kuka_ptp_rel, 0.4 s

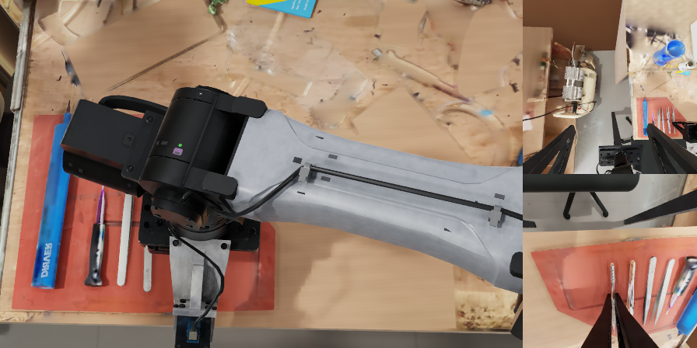R joints 72 153 143 -73 -4 -106, 152 115 17, -4 14 -99, 4 99 14, 7. L joints 12 76 97 -83 6 11, 273 442 306, 48 0 -88, -1 -100 0, 95. Camera 0 8 702, 30 7 -95, 2 -100 -7

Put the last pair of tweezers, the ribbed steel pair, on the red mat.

R: PTP_REL {A1 -0.03, A2 -1.15, A3 -2.00, A4 1.37, A5 -0.26, A6 -0.15}
R: GRIP(17.8)
